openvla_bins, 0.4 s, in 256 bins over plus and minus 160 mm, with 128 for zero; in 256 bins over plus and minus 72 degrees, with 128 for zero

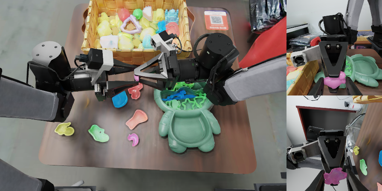R -10 -52 502, -99 10 -6, -2 32 95, 38. L -27 -49 496, 99 -8 10, 11 95 -31, 38. Camera 573, 0 -41 -91

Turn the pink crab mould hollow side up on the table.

128 128 128 128 128 128 95 128 128 128 128 128 128 95
